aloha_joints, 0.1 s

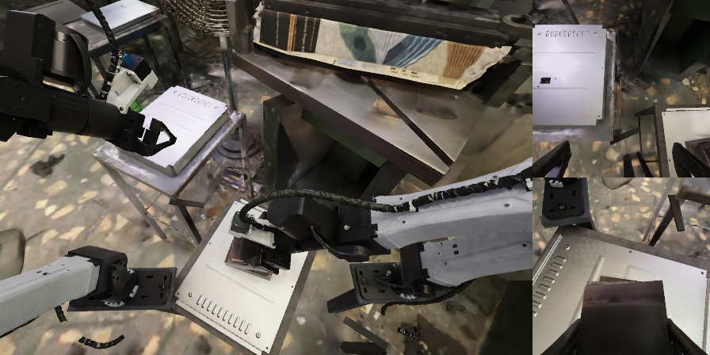R joints 76 79 29 5 -3 -3, 73 26 55, 11 70 -71, 99 -16 0, 72. L joints -13 57 62 -57 11 13, 249 220 231, 54 -32 -78, -50 -87 1, 92. Camera -90 6 563, 56 -3 -83, -2 -100 1
[-0.226, 0.998, 1.089, -1.001, 0.190, 0.231, 0.99, 1.329, 1.374, 0.505, 0.084, -0.056, -0.054, 0.77]

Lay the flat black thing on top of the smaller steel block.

[-0.226, 0.998, 1.089, -1.001, 0.190, 0.231, 1.00, 1.328, 1.403, 0.484, 0.141, -0.053, -0.054, 0.60]
